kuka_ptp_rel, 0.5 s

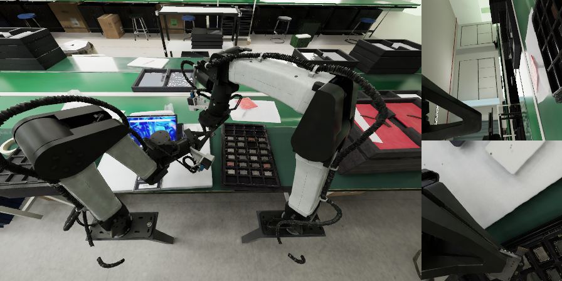R joints 39 111 106 -80 -10 -13, 281 -12 161, -4 19 -98, 80 -58 -15, 48. L joints -37 102 18 83 18 96, 282 -1 136, 57 -82 -1, 8 7 -99, 1. Camera -77 -1 558, 62 -2 -79, -2 -100 1

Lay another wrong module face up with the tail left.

R: PTP_REL {A1 1.75, A2 -0.40, A3 0.49, A4 -0.45, A5 4.06, A6 58.07}
R: GRIP(48.4)
L: PTP_REL {A1 -0.06, A2 0.01, A3 0.01, A4 0.00, A5 -0.06, A6 0.00}
L: GRIP(0.0)
